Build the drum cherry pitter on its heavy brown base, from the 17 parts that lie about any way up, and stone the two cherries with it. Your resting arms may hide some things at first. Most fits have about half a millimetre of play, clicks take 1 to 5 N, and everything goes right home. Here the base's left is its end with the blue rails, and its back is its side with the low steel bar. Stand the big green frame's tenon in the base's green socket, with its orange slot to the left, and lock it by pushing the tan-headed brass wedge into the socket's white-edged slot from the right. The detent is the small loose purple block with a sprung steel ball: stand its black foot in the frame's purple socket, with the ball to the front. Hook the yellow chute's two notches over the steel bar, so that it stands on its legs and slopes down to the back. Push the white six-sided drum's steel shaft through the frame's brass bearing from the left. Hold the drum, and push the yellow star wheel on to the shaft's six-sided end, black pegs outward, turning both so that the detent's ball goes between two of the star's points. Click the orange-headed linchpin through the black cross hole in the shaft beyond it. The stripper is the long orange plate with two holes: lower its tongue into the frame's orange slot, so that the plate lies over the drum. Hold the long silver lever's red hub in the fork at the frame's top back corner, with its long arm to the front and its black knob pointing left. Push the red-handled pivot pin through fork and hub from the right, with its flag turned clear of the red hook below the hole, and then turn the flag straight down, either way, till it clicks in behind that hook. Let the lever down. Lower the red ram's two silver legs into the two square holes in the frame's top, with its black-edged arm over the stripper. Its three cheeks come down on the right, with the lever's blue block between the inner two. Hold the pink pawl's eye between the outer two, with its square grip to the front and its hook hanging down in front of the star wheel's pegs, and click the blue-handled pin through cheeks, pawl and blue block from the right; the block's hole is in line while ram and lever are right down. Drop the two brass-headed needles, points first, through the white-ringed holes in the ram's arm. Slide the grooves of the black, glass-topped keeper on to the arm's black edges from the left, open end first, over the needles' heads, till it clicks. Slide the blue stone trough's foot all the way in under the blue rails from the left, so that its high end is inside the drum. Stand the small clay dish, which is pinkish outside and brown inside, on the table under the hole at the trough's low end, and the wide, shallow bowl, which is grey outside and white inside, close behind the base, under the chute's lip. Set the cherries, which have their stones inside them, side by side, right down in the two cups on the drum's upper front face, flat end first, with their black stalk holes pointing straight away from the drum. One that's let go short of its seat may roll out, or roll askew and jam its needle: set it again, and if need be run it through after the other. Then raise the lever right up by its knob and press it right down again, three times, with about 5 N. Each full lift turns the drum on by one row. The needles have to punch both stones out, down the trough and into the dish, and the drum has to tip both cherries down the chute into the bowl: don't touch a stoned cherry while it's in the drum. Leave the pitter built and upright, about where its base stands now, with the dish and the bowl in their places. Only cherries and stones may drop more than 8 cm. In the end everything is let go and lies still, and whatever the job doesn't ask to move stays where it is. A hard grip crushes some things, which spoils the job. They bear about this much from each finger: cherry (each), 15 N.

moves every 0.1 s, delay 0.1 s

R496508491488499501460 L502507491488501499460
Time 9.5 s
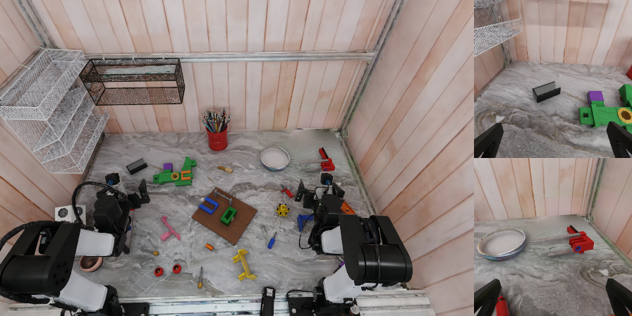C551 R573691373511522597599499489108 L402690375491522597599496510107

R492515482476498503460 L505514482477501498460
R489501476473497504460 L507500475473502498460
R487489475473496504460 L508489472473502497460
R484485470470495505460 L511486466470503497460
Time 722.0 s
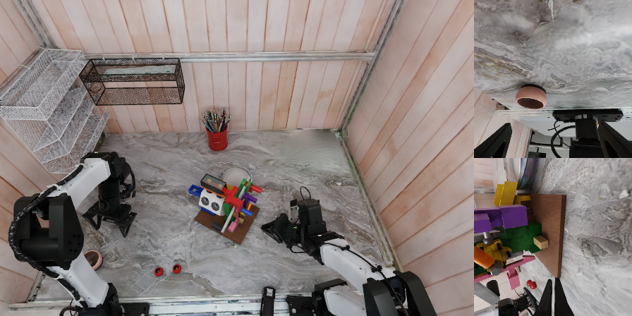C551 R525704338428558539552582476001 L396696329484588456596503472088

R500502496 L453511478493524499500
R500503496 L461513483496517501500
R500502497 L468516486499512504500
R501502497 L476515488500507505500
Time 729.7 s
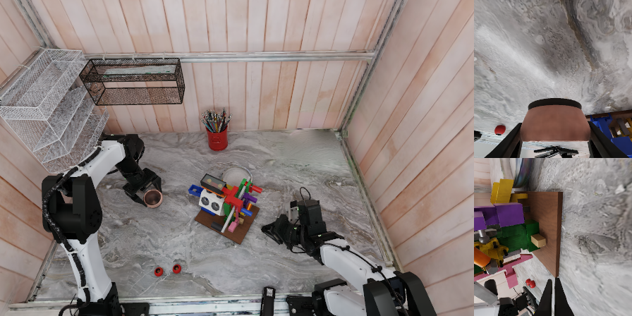C551 R525705337429559538553581474001 L428701366534593487553493584063

L550504535490469487490
L546504531491474488490
L542504530492477488490
L537507519495484491490
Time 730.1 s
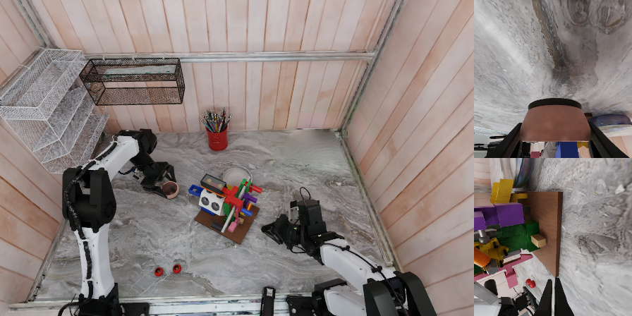C551 R525705337429559538553581474001 L440703376545589489529497596063

L532509510497489493490
L526508501499495495490
L523509495499498496490
L517505496499499496490
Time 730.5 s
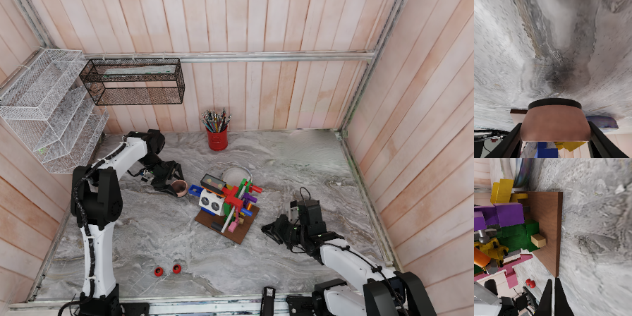C551 R525705337429559538553581474001 L446707377548587490522500598063

L513500500501499496490
L511496503502499496490
L510496502502499497490
L510495501501500497490
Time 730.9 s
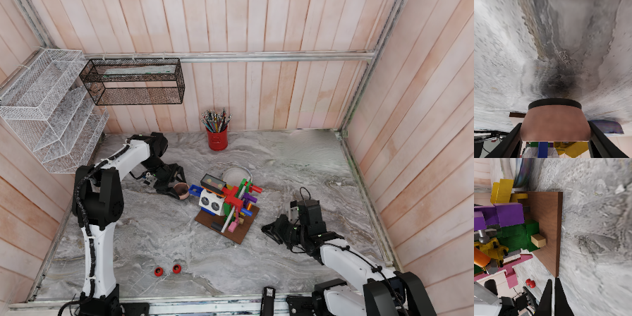C551 R525705337429559538553581474001 L447708377548587490521500598063

L510495501501500497490
L510494501501500497490
L510494501501500497490
L510494501501500497490
L510494501501500497490
L510494501501500497490
L509494501501500497490
L506495502501500497490
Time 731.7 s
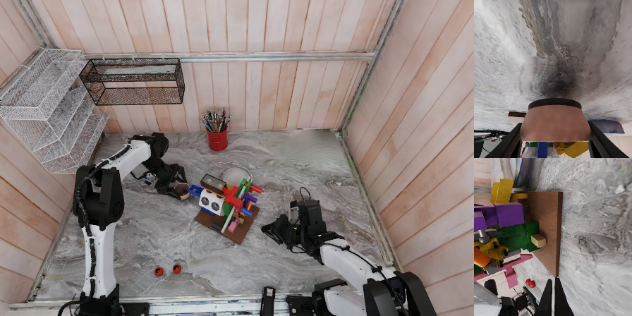C551 R525705337429559538553581474001 L449708376549586489522500598063

L503496503
L501496503
L500497503
L500497503
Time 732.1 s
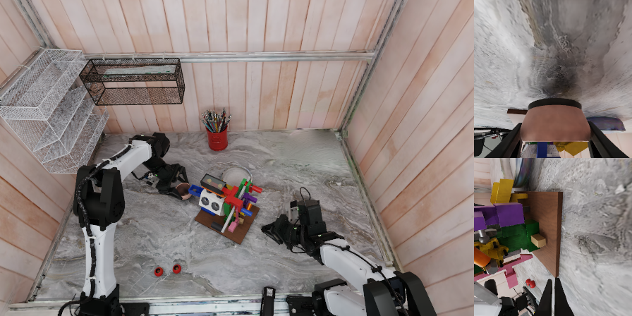C551 R525705337429559538553581474001 L449708376551586489522500598063

L499497503
L499497503
L499497503
L499497503
L499497503
L499497503
L499497503
L500497503
L507500499
L514503494
L520505490
L522505486
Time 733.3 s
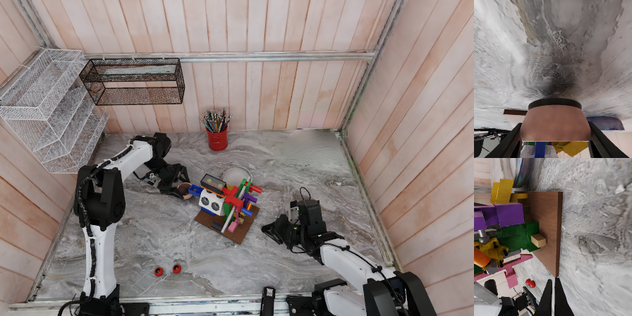C551 R525705337429559538553581475001 L452709375551586489522500598063

L519502490
L514500493
L510500496
L508501496
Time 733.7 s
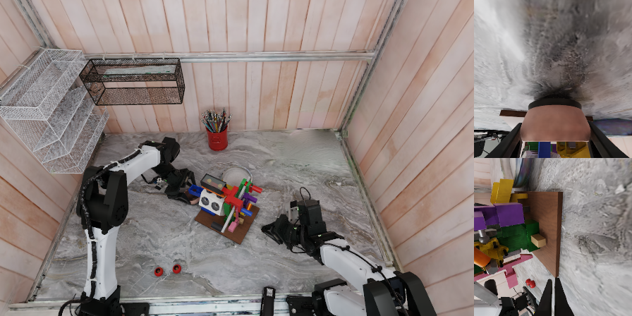C551 R525705337429559538553581475001 L458711372551585489522499598063

L508501495
L506500495
L504501496
L502503498
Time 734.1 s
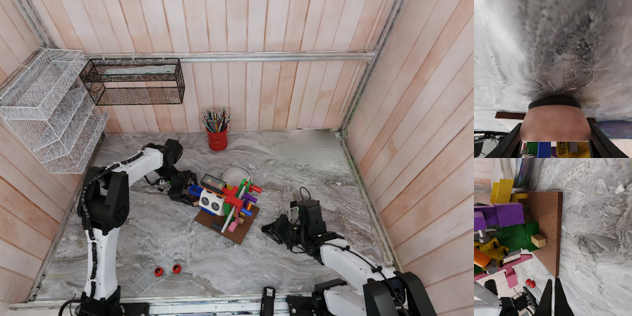C551 R525705337429559538553581475001 L460712372551585489522499598063

L501503498
L500502497
L500501497
L500501497
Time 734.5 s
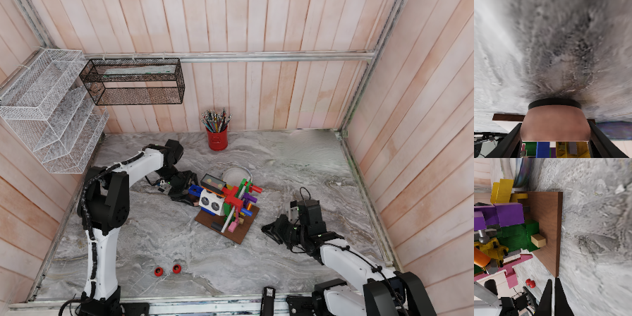C551 R525705337429559538553581475001 L460713372551585490521499598063

L500501497
L500501497
L500501497
L500501497
L500501497
L500501497
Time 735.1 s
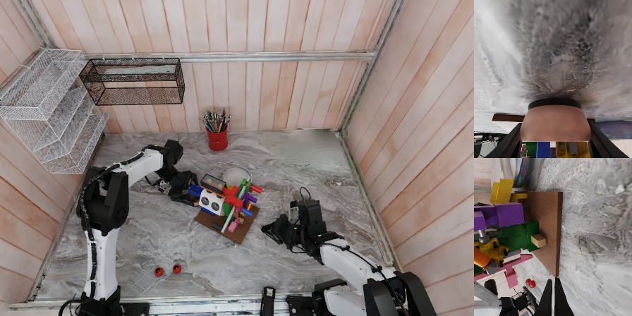C551 R525705337429559538553581475001 L460713372551585491521498598063

L500501497
L500501497
L500501497
L500501497
L500501497
L500501498
L500501498
L500501498
L499501498
L499501498
L499501498
L496498501501500501519
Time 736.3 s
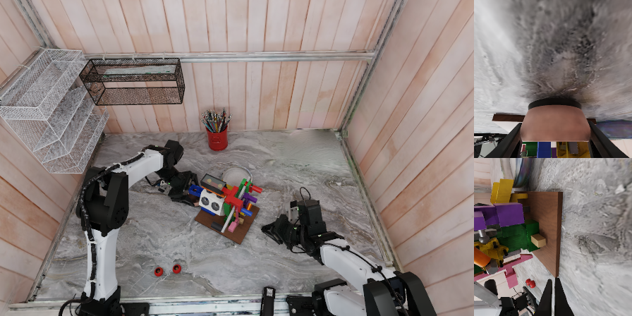C551 R525705337429559538553581475001 L460713371551585491521497598063

L494495503502500501519
L487483502502501501514
L481472502502502502500
L470462496503508503500
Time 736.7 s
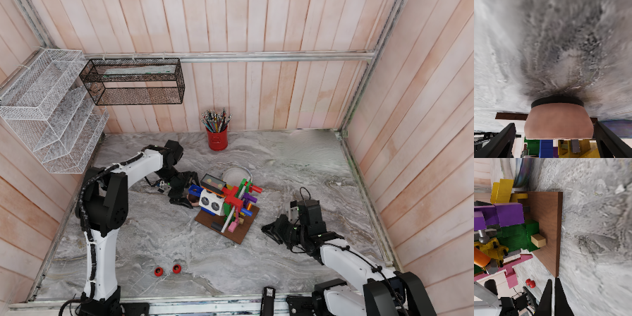C551 R525705337429559538553581475001 L460711370551585489522499597080

L460457494505513504500
L447460478507526506500
L439465464508538508500
L443471451509550509468
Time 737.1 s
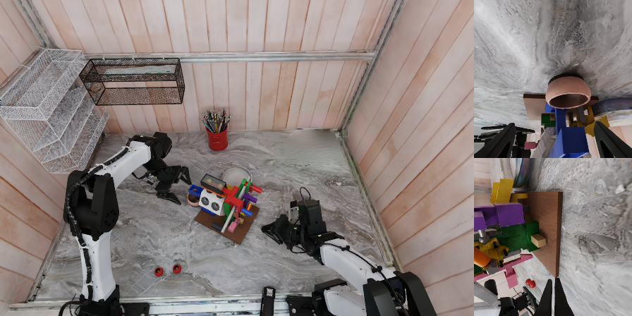C551 R525705337429559538553581475001 L448698366546588487539493592080

L449474445510557510468
L465484443511560510482
L476491446511561509500
L493501449511561508500
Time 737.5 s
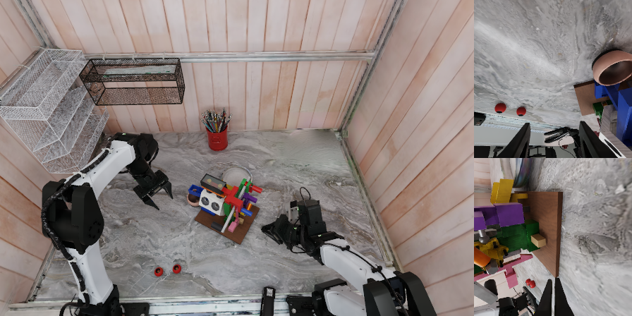C551 R525705337429559538553581475001 L437691349530593477580489559049

L504508452510561507500
L511515455508558507500
L515518461508554505500
L516520468507548504500
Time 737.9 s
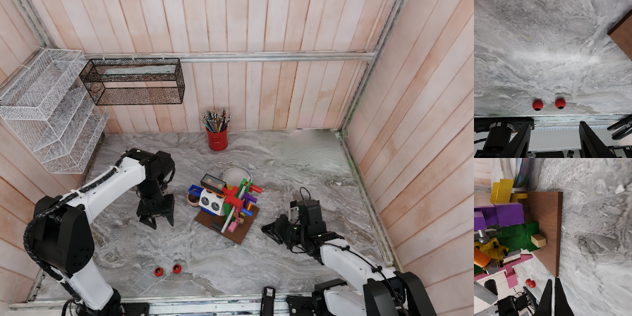C551 R525705337429559538553581475001 L443694330509595470600491502049

L516521472506543504500
L514520478505537503500
L513519480504534503500
L510516484504529502500
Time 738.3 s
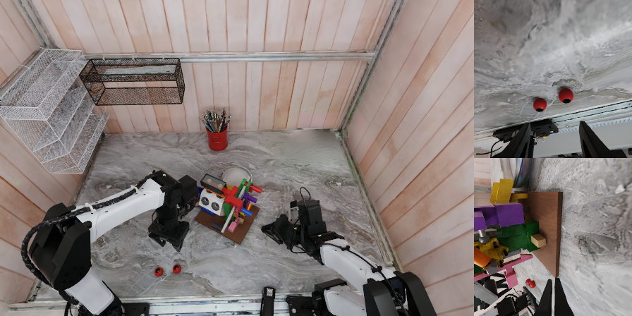C551 R525705337429559538553581475001 L449700318493595470592494461049

L509514486503526502500
L507511489503520501500
L505509492502516501500
L502506499502510501500
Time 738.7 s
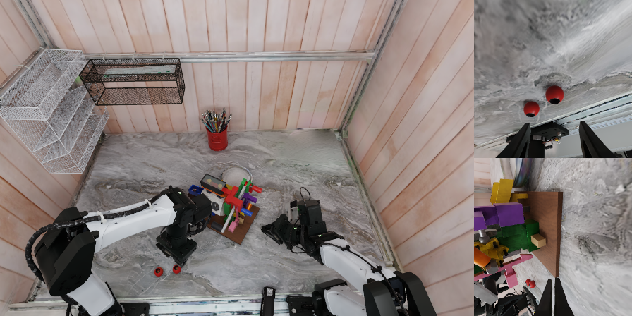C551 R525705337429559538553581475001 L452704311485595472580495441049

L500503504502506501500
L499502507503503501500
L499502507503503501500
L499502507502502501500
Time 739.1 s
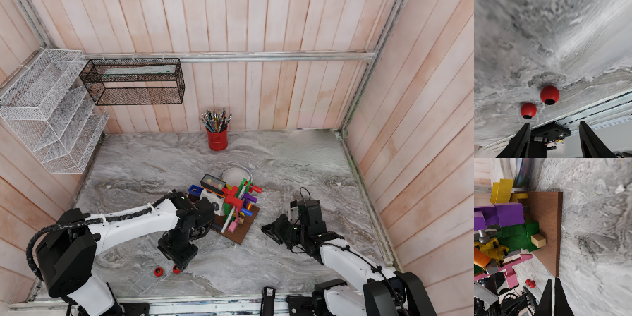C551 R525705337429559538553581475001 L452704310484595473579495438049

L499501507502502501500
L499501507
L499501507
L499501507
L499501507
L499501506
L500501505
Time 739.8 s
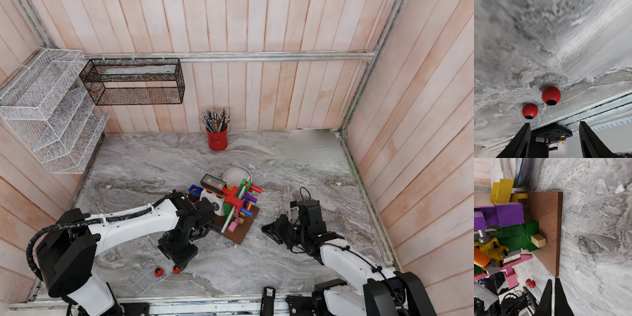C551 R525705337429559538553581475001 L452704311483595474578497437049

L501501504
L501501504
L501501503
L501501503
L502501503
L501501503
L501501503
L501501503
L502501502
L502501502
L502501502
L501501502
L501501502
L501509502501500499500
L501516501
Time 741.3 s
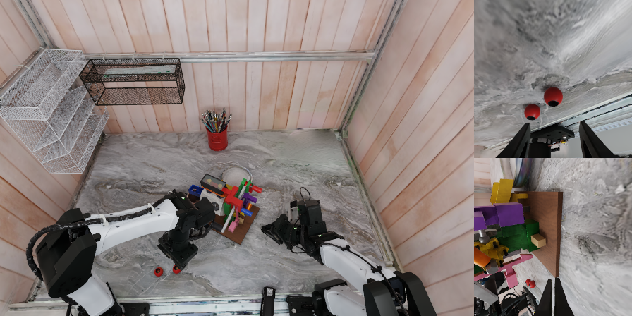C551 R525705337429559538553581475001 L452704311483595475577497436049

L500520500501500499500
L497521498
L497518498
L497516498
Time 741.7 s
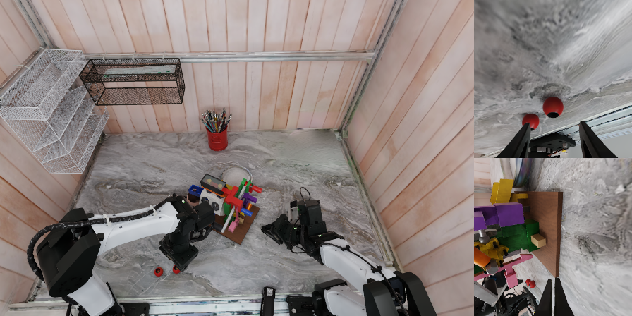C551 R525705337429559538553581475001 L452709311484596476577497436049

L497514497
L497512497
L496511496
L494511496498500502500
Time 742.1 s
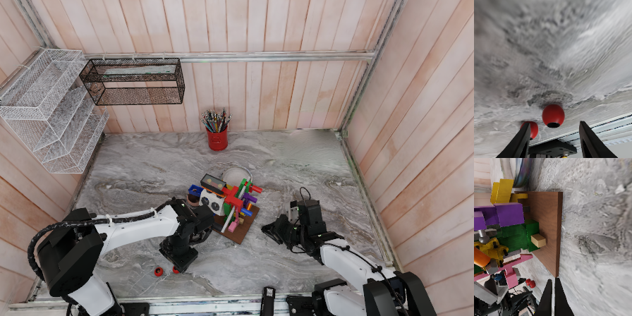C551 R525705337429559538553581475001 L452712311485596477577497436049

L493511495497499503500
L494508495498499503500
L495506496
L496505496
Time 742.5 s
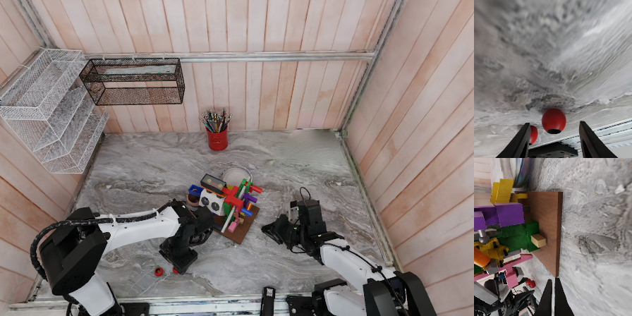C551 R525705337429559538553581475001 L451713310484596476577497436049

L496504497
L496504497
L496504497
L496504497
L496504497
L496504497
L497503498
L498501499
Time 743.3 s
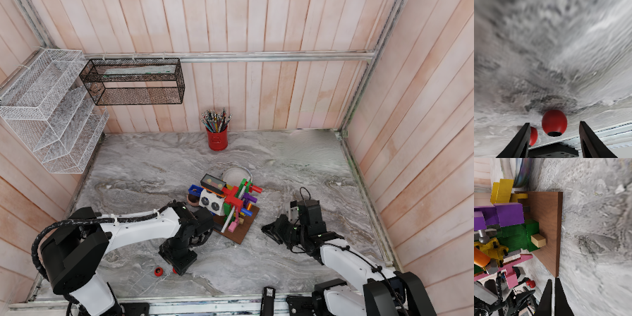C551 R525705337429559538553581475001 L450714310483595475577497436049

hold
L499500499500500500495
L500500499500500500495
L500500500500500500495
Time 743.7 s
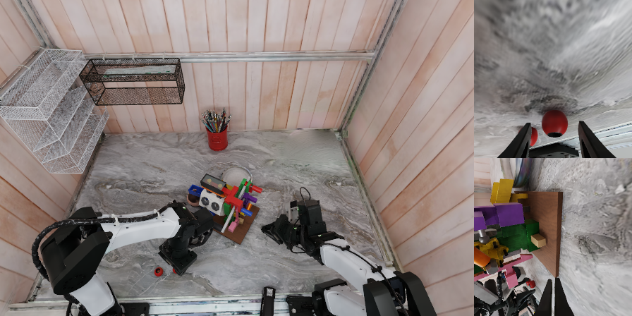C551 R525705337429559538553581475001 L450714310483595475577497436045

L500500500500500500495
L500500500500500500495
L500500500500500500495
L500500500500499500495
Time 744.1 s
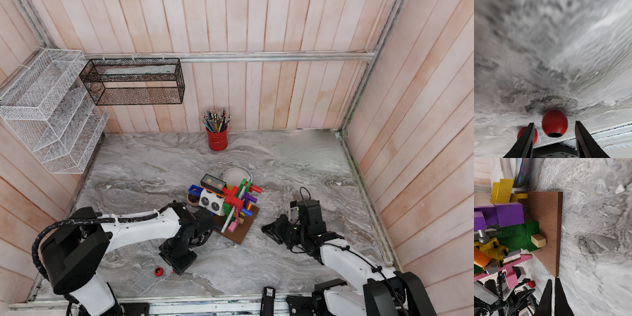C551 R525705337429559538553581475001 L450714310483595475577497436039

L500500500500499500495
hold
hold
hold
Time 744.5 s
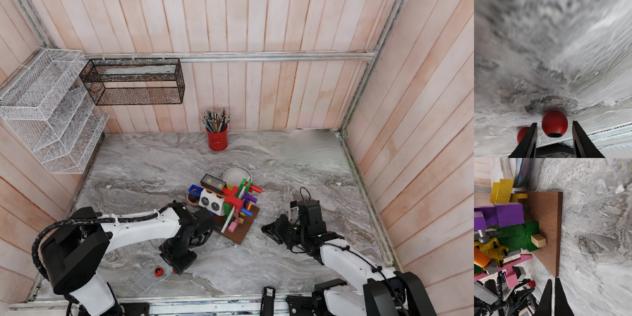C551 R525705337429559538553581475001 L450714310483595475577497436035

hold
L500500500500500500495
L500500500500500500495
hold
hold
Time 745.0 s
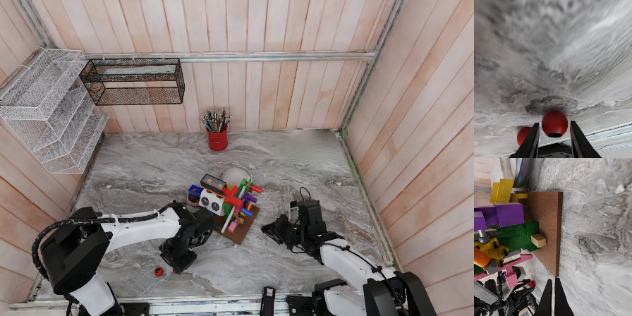C551 R525705337429559538553581475001 L450714310483595475577497437030

hold
hold
L500500500500500500495
L500500500500500500495
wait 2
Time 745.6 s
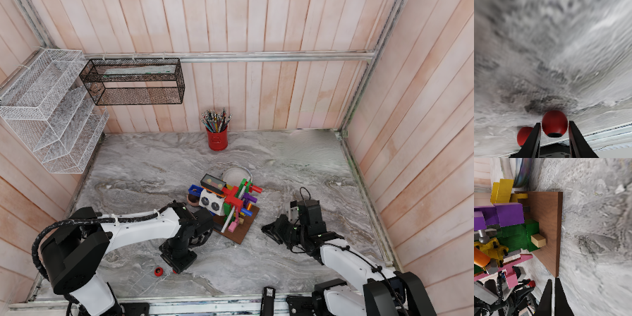C551 R525705337429559538553581475001 L450714310483595475577497437027

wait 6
L498487499
L496474498499500501500
L500462508505499498500
L506454520511498494500
L513449538522493486500
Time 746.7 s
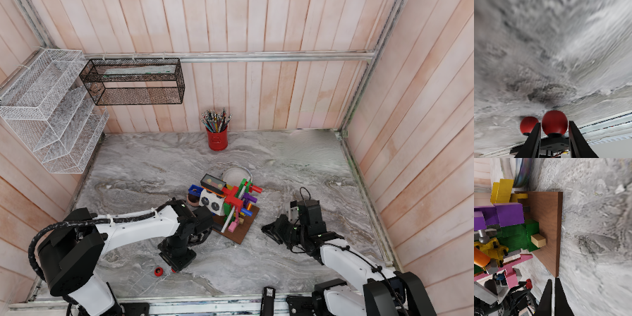C551 R525705337429559538553581475001 L451708311485596478577498437027

L516448550530489480500
L522449555535484475500
L530449557538482470500
L539452553537481467500
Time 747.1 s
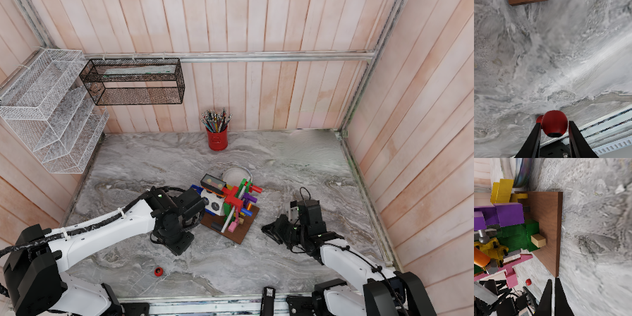C551 R525705337429559538553581475001 L455694324506600507584498446027

L542455549536481465500
L544461542532482466500
L546463538530484466500
L546466533526487468500
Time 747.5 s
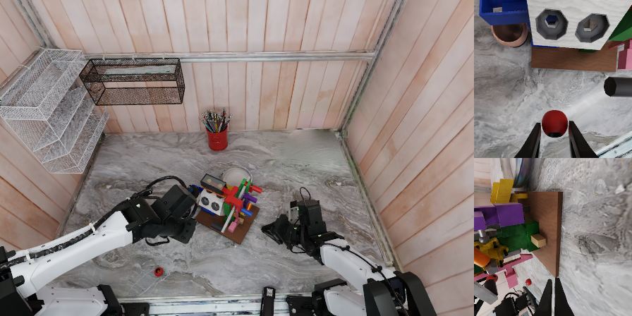C551 R525705337429559538553581475001 L465687333529588537590488459027

L543468529522489471500
L537473528517493477500
L532478527513496483500
L523487524509498490500
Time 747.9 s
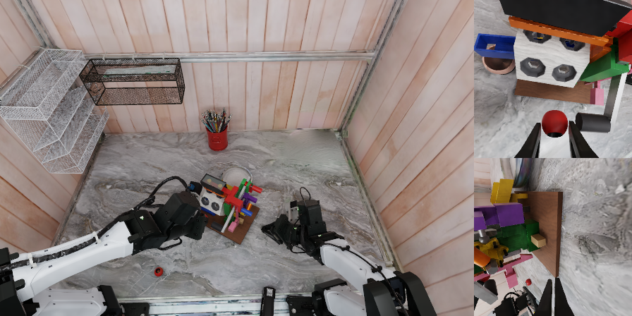C551 R525705337429559538553581475001 L474684339540576551590476464027

L516495520506499495500
L511491515506499495500
L509486513506499494500
L508483512506499494500
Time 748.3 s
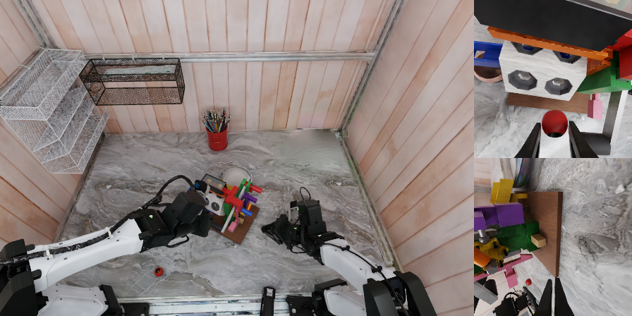C551 R525705337429559538553581475001 L476687341540576551590476464027

L507483511506499495500
L507484511506499495500
L507484510506500495500
L507484510506500495500
L507484510506499495500
L507484510506499495500
L507484510506499495500
L507484510506500495500
L507484510506500495500
L506485509505500495500
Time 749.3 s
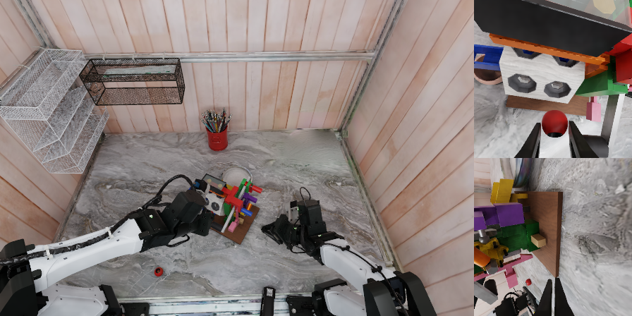C551 R525705337429559538553581475001 L477687341541575552590476464027

L505486508505500496500
L505487508504500496500
L505487507504500496500
L505487507504500496500
L505487507504500496500
L505487507504500496500
L505487507504500496500
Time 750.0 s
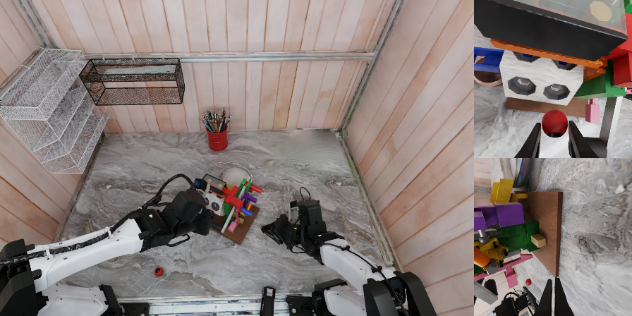C551 R525705337429559538553581475001 L477686342541575552590475464027

L505488506504500497500
L504490505503500498500
L503491504503500498500
L502494502
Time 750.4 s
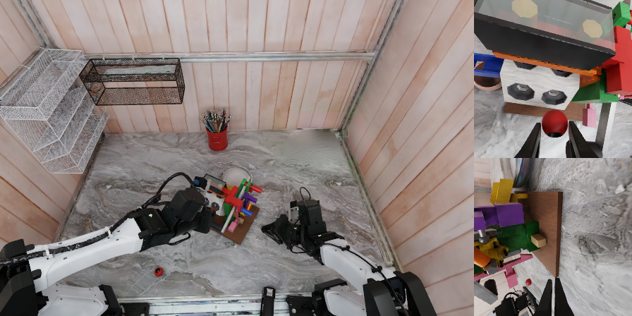C551 R525705337429559538553581475001 L478685343543573554590474464027

L501495502
L500496501
L500496501
L500496501
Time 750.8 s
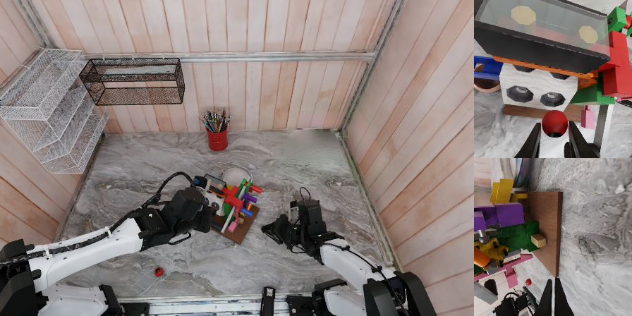C551 R525705337429559538553581475001 L478684343543572554589473464027

L503499505
L505501509503500499500
L505502510503500499500
L505504509
L504506508
L503507506
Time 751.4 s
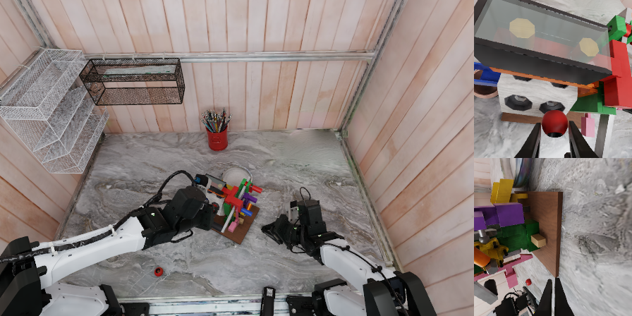C551 R525705337429559538553581475001 L479684346544570556589473464027

L502508506
L502508505500501502500
L502508504
L502508504
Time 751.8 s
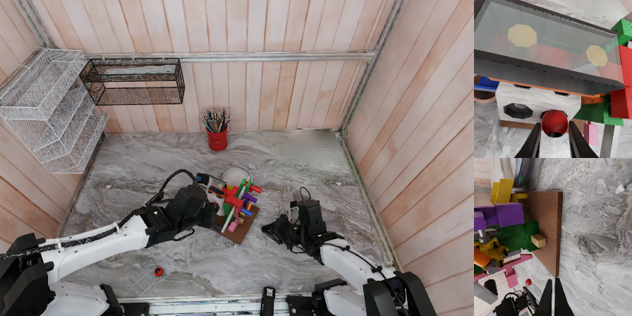C551 R525705337429559538553581475001 L480686348543570557590474464027

L502506503
L503503502
L502502501
L502502501
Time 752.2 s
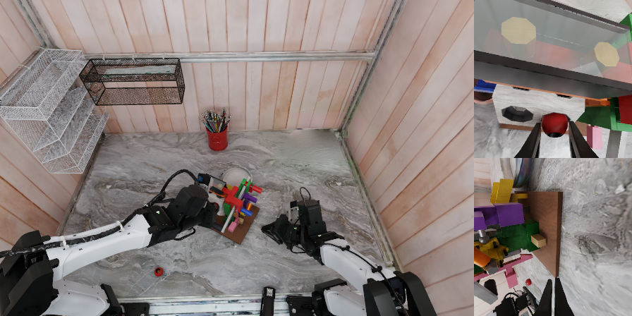C551 R525705337429559538553581475001 L480687349543570556590474464027

L501502501
L502502501
L501502500
L501502500
L501502500
L501502500
L501502500
L501502500
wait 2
